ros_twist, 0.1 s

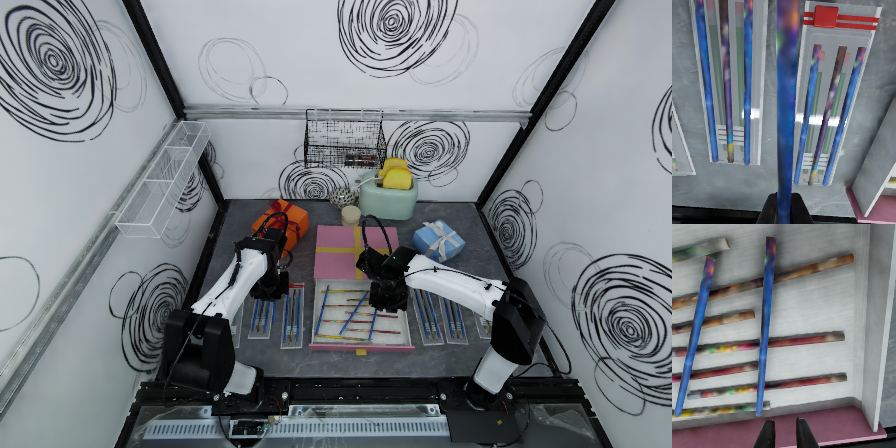R 211 -65 102, -1 -1 -100, -19 -98 1, 15. L 237 261 120, -1 0 -100, 10 -100 0, 6. Camera -117 97 884, 64 -2 -77, -1 -100 2

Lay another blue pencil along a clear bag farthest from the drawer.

right_twist: {linear: {x: 0.002, y: 0.020, z: -0.088}, angular: {x: 0.03, y: -0.02, z: -0.07}}
right_gripper: {position: 0.016}
left_twist: {linear: {x: -0.031, y: 0.247, z: -0.080}, angular: {x: 0.01, y: 0.00, z: 0.12}}
left_gripper: {position: 0.000}
